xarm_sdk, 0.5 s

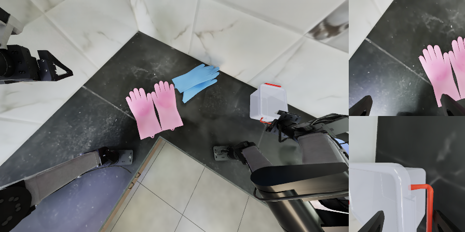R 157 -522 87, 49 -40 -77, -76 24 -61, 67. L 272 357 318, 47 0 -88, 3 -100 2, 92. Camera 55 5 566, 28 -3 -96, -4 -100 2
right.set_servo_cartesian([157.2, -522.5, 86.9, -141.8, -10.6, -115.7])
right.set_gripper_position(618)
left.set_servo_cartesian([271.7, 356.9, 317.7, 178.8, -28.3, 2.4])
left.set_gripper_position(850)

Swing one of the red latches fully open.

right.set_servo_cartesian([155.1, -505.2, 53.9, -133.2, -5.0, -117.4])
right.set_gripper_position(560)
left.set_servo_cartesian([271.7, 356.8, 317.7, 178.8, -28.3, 2.4])
